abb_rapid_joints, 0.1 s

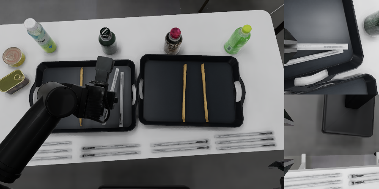R joints -49 -97 92 -110 -10 -3 44, 236 -414 104, -2 31 -95, 100 8 0, 60. L joints -45 26 -51 -74 95 61 52, 508 126 73, 30 -7 -95, -20 -98 1, 8. Camera 300 3 869, 26 1 -96, 0 -100 -1
T_ROB_R: MoveAbsJ [-49.5,-97.4,92.0,-109.7,-9.6,-3.1,43.7], vmax, fine, tool0;
T_ROB_R: g_MoveTo 59.7;
T_ROB_L: MoveAbsJ [-45.5,25.7,-50.9,-74.4,95.4,61.3,52.2], vmax, fine, tool0;
T_ROB_L: g_MoveTo 7.6;

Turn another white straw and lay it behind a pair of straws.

T_ROB_R: g_MoveTo 60.1;
T_ROB_L: MoveAbsJ [-46.6,26.1,-51.5,-74.5,95.2,62.7,51.5], vmax, fine, tool0;
T_ROB_L: g_MoveTo 5.0;
